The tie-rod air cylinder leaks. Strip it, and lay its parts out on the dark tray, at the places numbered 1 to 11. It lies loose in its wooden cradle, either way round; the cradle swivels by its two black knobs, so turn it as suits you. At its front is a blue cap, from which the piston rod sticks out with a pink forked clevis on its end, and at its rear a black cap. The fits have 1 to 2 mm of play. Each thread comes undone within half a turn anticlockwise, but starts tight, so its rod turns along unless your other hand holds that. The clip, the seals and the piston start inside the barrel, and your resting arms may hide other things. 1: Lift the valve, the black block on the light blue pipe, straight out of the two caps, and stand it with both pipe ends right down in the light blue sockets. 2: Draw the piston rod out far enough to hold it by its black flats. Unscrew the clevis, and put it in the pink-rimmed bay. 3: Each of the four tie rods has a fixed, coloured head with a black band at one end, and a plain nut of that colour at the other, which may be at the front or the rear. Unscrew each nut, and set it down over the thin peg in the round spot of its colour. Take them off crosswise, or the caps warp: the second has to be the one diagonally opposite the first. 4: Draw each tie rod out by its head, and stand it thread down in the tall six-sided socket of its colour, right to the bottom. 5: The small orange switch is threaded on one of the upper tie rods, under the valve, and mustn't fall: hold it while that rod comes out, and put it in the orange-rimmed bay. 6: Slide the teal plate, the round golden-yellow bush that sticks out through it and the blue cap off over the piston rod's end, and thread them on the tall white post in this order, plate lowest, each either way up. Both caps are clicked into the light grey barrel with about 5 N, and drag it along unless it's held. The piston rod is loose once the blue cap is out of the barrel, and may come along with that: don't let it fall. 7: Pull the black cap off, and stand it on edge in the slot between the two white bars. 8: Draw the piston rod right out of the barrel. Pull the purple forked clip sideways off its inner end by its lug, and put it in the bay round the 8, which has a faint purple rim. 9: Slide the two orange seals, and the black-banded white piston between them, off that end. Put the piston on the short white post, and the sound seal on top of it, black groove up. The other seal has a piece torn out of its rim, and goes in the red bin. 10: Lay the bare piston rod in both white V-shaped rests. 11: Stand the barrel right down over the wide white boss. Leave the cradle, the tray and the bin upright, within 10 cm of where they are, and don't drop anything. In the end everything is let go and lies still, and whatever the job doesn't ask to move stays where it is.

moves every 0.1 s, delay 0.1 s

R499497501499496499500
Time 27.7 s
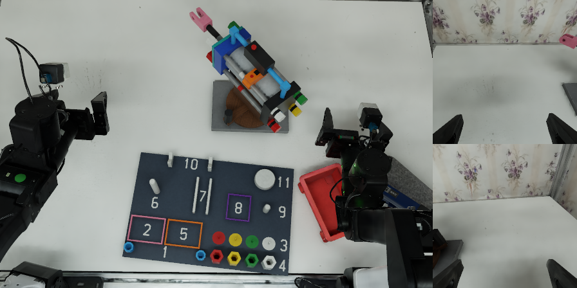C570 R575719352508520598600504491091 L438696352512548587599493490090

R497493502498492498500
R491479506497486497500
R484464511497482497500
R473452515495478497493
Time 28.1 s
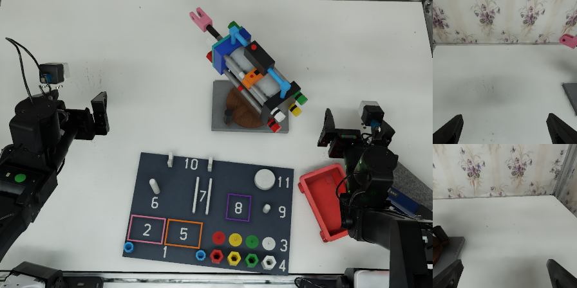C570 R574716352502522597600502497091 L438696352512548587599493490090

R466453514490476496493
R462460511485476495482
R460465507482476495486
R453471500480477495484
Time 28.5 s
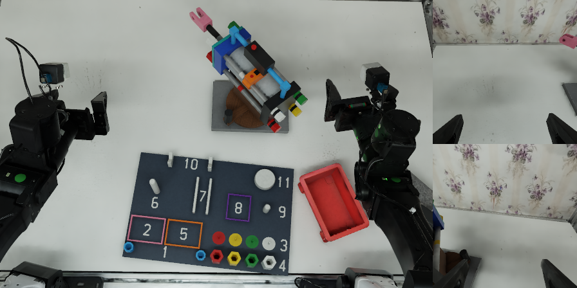C570 R567694360484523596599498517075 L438696352512548587599493490090

R448473495480477494491
R448483489481479494495
R452493486481482494500
R458502484482485494500
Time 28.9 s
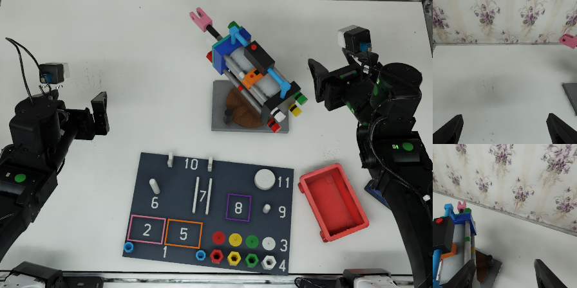C570 R552679362465535587592497538063 L438696352512548587599493490090

R462505485484487493500
R467503486487489494500
R473502488490491495500
R479502490492493495500
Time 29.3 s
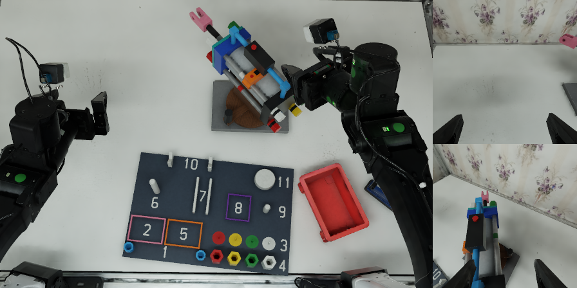C570 R541679360457547577587498550063 L438696352512548587599493490090

R484501492494495496500
R488499495496496497500
R490499497497496497500
R491498499497496497500
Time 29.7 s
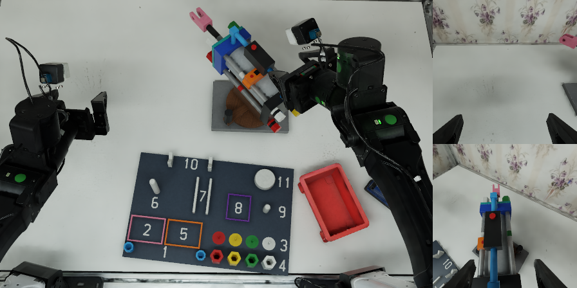C570 R535680357454555570583500555063 L438696352512548587599493490090

R489498499497495496500
R488498499497495497500
R488499498498495497500
R492499498498496497500
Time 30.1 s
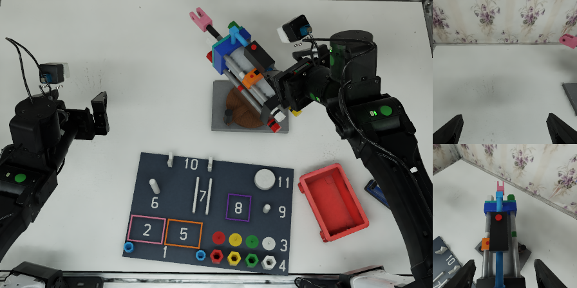C570 R532680358453558566581500559063 L438696352512548587599493490090

R494498499499497498500
R497496500
R497495499
R497495500
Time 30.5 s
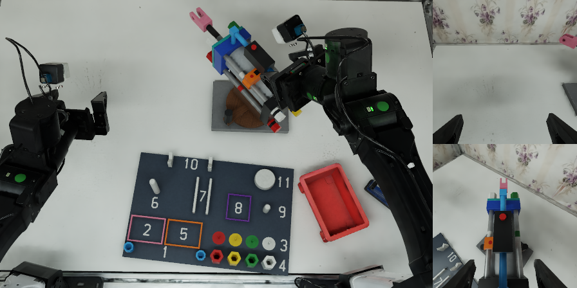C570 R531681357452561564580500560063 L438696352512548587599493490090

R497494500
R497495500
R498498500
hold
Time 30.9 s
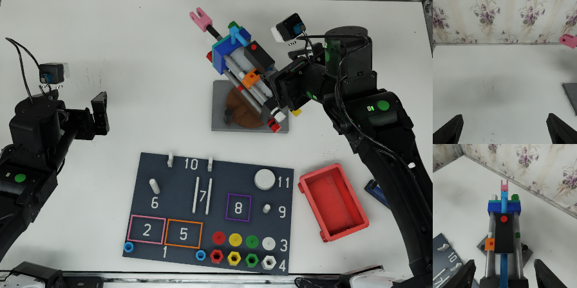C570 R530680357452560564579499561063 L438696352512548587599493490090

hold
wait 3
R499503502
R497507503
R496510505
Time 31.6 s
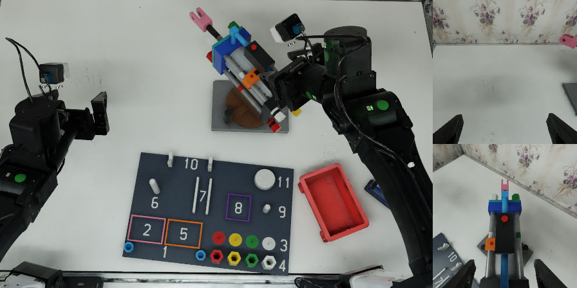C570 R530680357452561563579499561063 L438696352512548587599493490090

R495512507
R495513508
R494515509
R494515509
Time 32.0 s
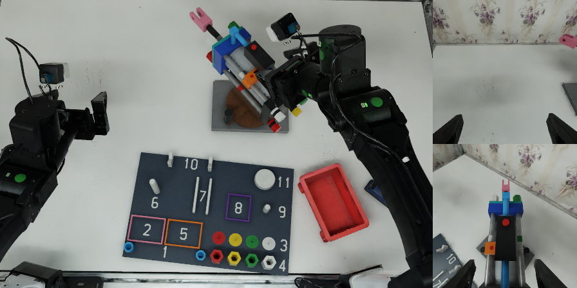C570 R528682359451560563579499562063 L438696352512548587599493490090

R494515509
R495515509
R495515509
R497512507
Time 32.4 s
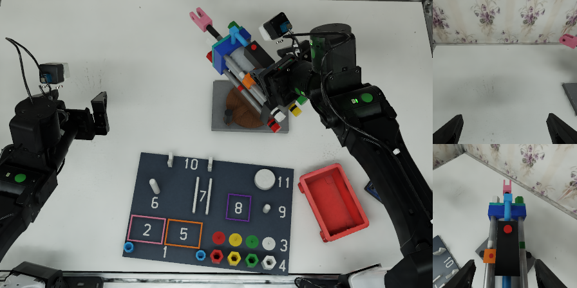C570 R526685362451560563578498563063 L438696352512548587599493490090

R498512507
R498511506499503502500
R497512506499503502500
R496510507
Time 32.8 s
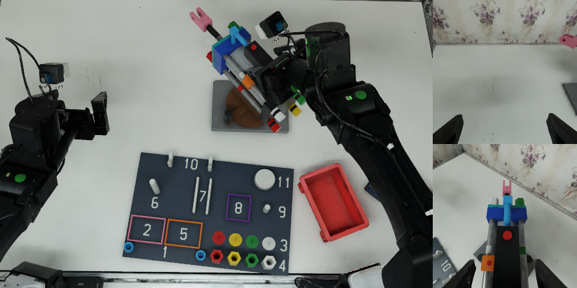C570 R525686363451560563578498563063 L438696352512548587599493490090

R496508507
R496506507
R498502506
R499497505
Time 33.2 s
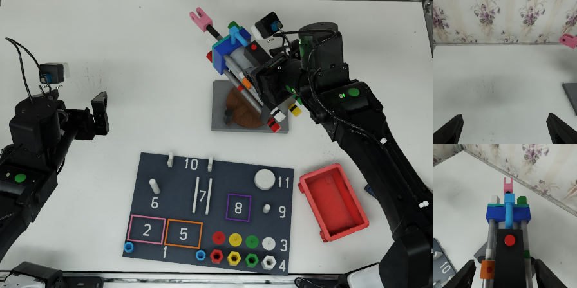C570 R523690364451562562578499563063 L438696352512548587599493490090

R500495505502502502500
R500495505502502502500
R500495504502502502500
R501496504502502502500
R501496504501502501460
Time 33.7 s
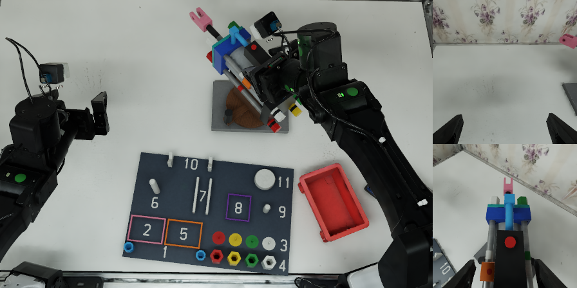C570 R523689365451561562578500562063 L438696352512548587599493490090

R501498502501502501460
R501499501500501500460
R500500500500500500474
R500500500500500500475
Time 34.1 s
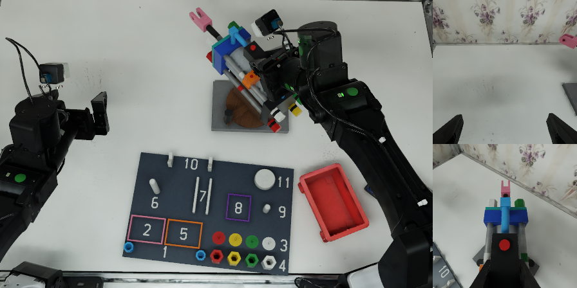C570 R523689366452560563579499561026 L438696352512548587599493490090

R500500500500500500475
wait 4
R500493500
R500486500
R500478500
R500474499
R500474499
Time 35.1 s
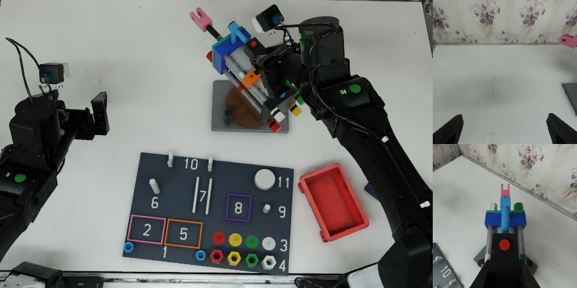C570 R523684366452560564579499561026 L438696352512548587599493490090

R500477498
R488491490497496499490
R476503482496494498490
R466514474496491498490
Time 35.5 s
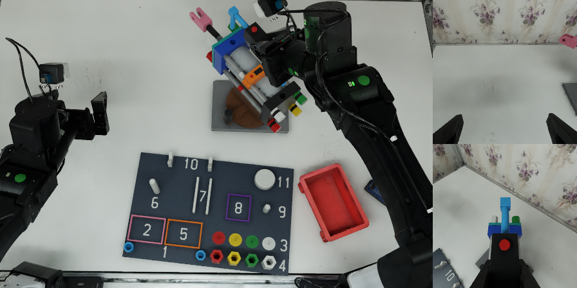C570 R521676366450557565579498562026 L438696352512548587599493490090

R463518472497490498490
R467521473497491498490
R471522473499492499490
R471518473501492500490
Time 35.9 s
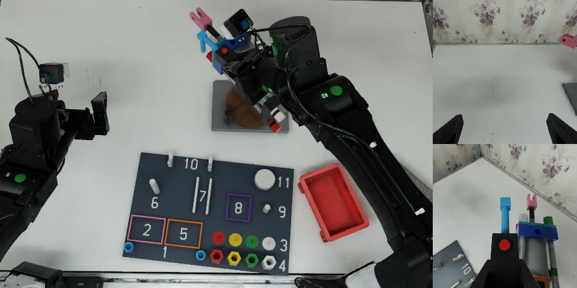C570 R509681358444561556571500571026 L438696352512548587599493490090

R472516473502492501490
R473511472503492501490
R475507471504492502490
R476507470504492503490
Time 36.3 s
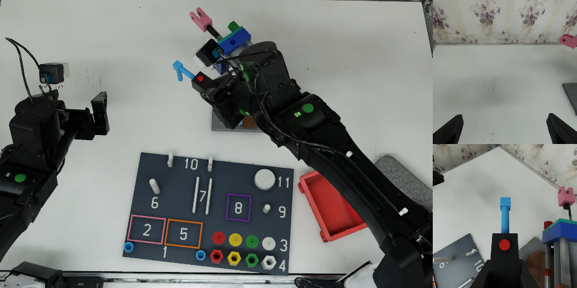C570 R498690349440564549563501577026 L438696352512548587599493490090

R477508469504492503490
R478509469504492503490
R479509468504492503490
R481509467504492503490
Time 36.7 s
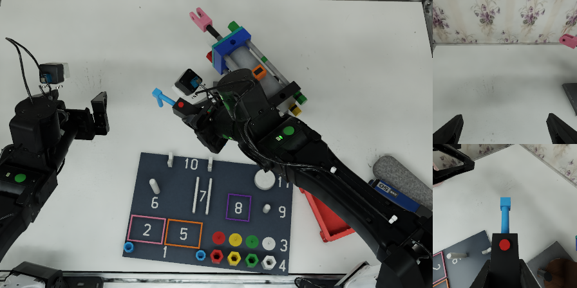C570 R490697339435563542555501583026 L438696352512548587599493490090

R482508466504492503490
R482508465504492503490
R484507464504492503490
R486507463503492503490
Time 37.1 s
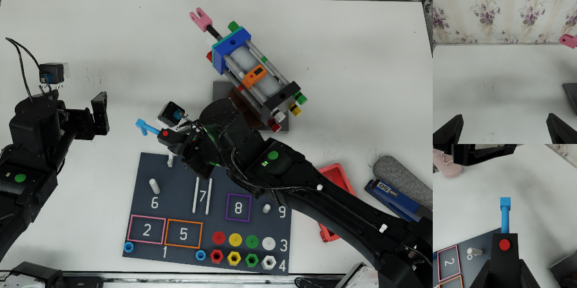C570 R482703327431563536546501589026 L438696352512548587599493490090

R488507463503492503490
R489507463503492503490
R491508462503492503490
R492509461503492503490
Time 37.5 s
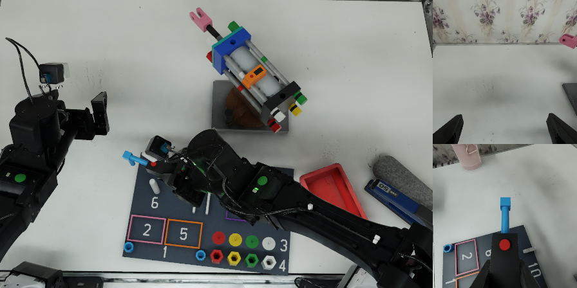C570 R477708314428563528537500593026 L438696352512548587599493490090

R495509461503492503490
R496510461503492504490
R498510462502492504490
R499511464502492504490
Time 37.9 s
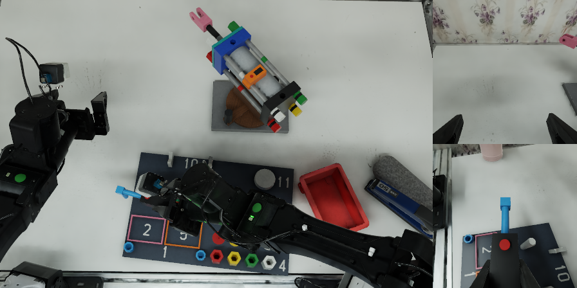C570 R475715300425563521527500596026 L438696352512548587599493490090

R500510468502493504490
R501508474502494504490
R501506479502495504490
R501500487502497504490
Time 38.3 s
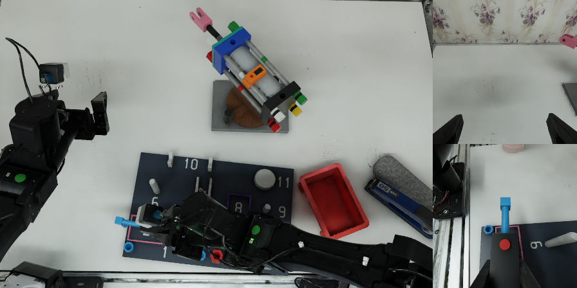C570 R475721289424563514518500598026 L438696352512548587599493490090

R501500490502498504490
R502500491502498504490
R503502491502498503490
R503502491502498503490
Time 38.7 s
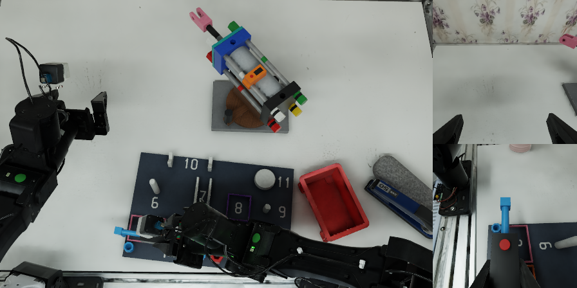C570 R474723286423562512515500599026 L438696352512548587599493490090

R502501492502499503490
R502501493502499502490
R503502493501499502490
R503502495
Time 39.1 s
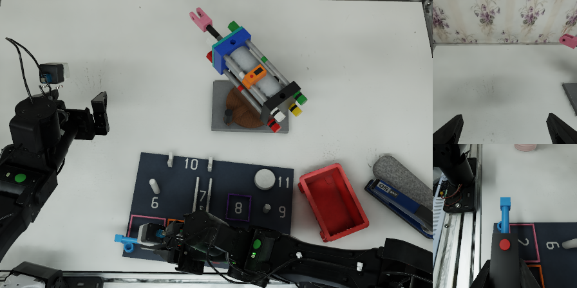C570 R474724283422561511513500599026 L438696352512548587599493490090

R504502496
R503501498
R502499499
R503500500
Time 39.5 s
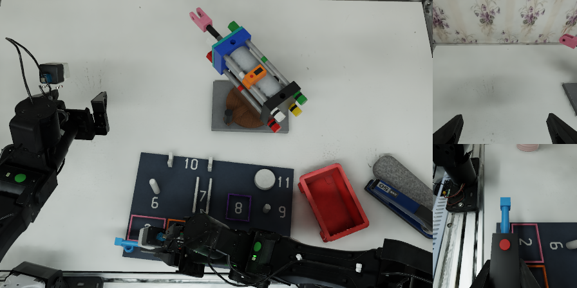C570 R474725282421561510513500599026 L438696352512548587599493490090

R503500499
R503500499
R503500499
R502498500
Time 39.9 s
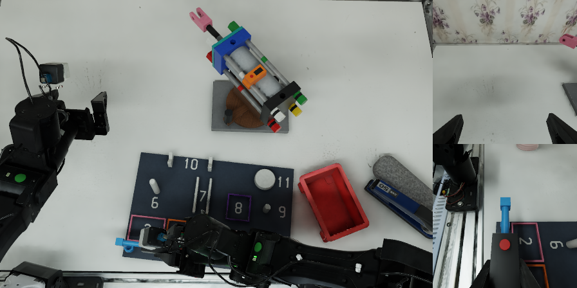C570 R475725282422561510513500599026 L438696352512548587599493490090

R500497500
R499497500
hold
hold
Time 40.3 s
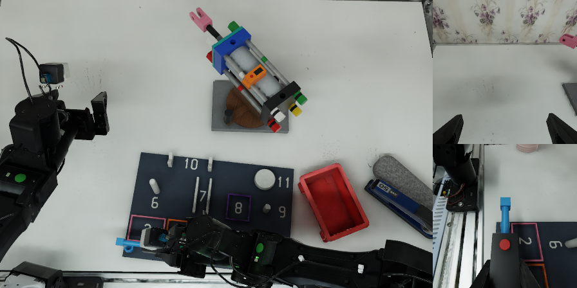C570 R475725282421560511513500599026 L438696352512548587599493490090

hold
R502502501500499500490
R504504501
R506506502500498501490
R504505501
R502502501
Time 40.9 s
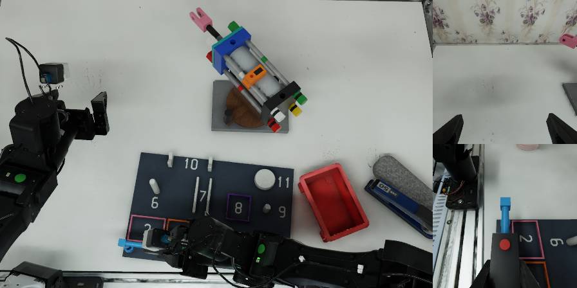C570 R476726281421561511513500599026 L438696352512548587599493490090

hold
hold
hold
hold
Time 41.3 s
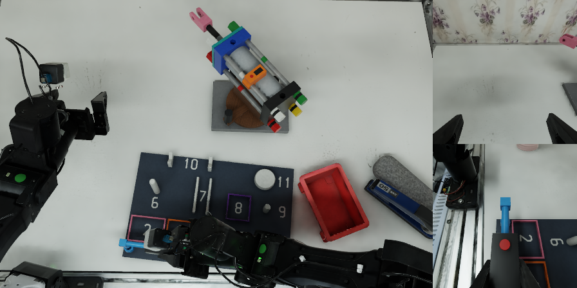C570 R476726281420560510512500599026 L438696352512548587599493490090

hold
hold
hold
hold
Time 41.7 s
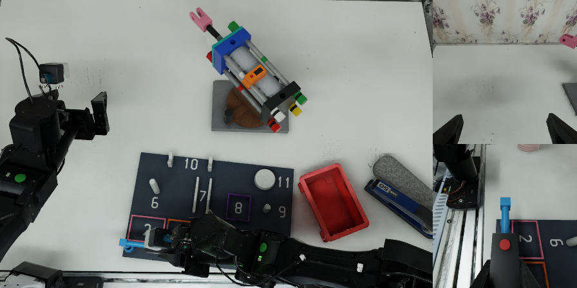C570 R477726282420559509511499599026 L438696352512548587599493490090

R500502501
R500504502
R500504502
R500504501
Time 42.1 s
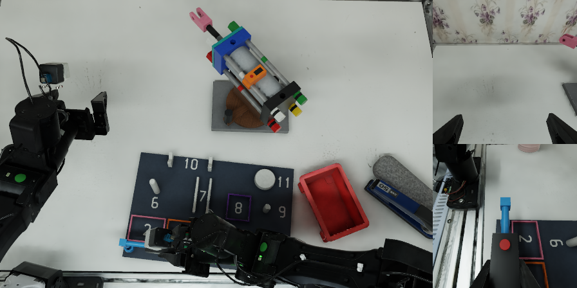C570 R477726282420559509511499599026 L438696352512548587599493490090

R500506500
R500507500
R500509500
R500509500
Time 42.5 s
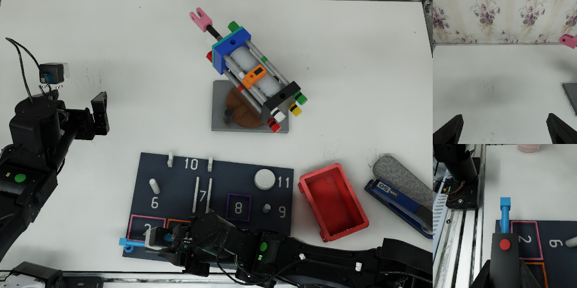C570 R477727282420559509511499599026 L438696352512548587599493490090

R500509500
R500508500
R500506500
R501506500
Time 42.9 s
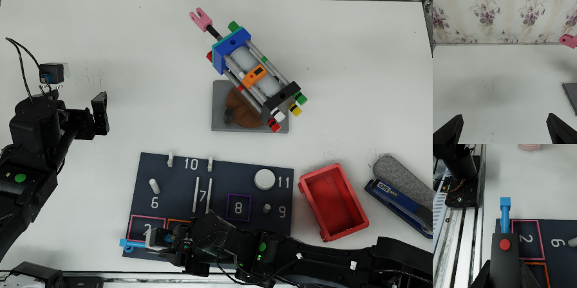C570 R476728282419558509511500599026 L438696352512548587599493490090

R501506501
R501506501
R501506501
R501506501
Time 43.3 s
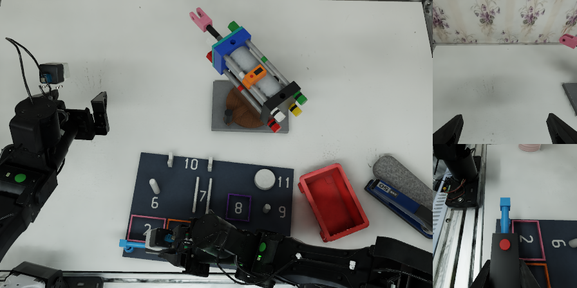C570 R476728282419558509510500599026 L438696352512548587599493490090

R501505501
R501505501
R502505501
R502504501
R503503501
R503503501
R503503500
R503503500
R503503500
R503502500
R503503500
R503503500
R503502500
R502502500
R502501500
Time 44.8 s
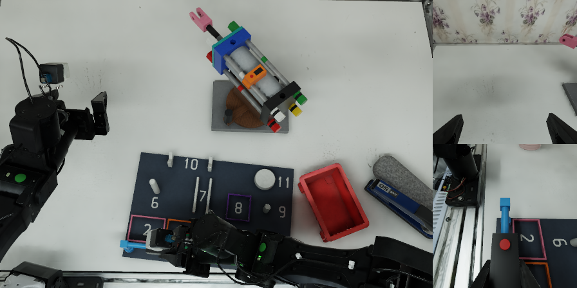C570 R477729282419559508510500599026 L438696352512548587599493490090

hold
R502501501
R502501501
R502501501
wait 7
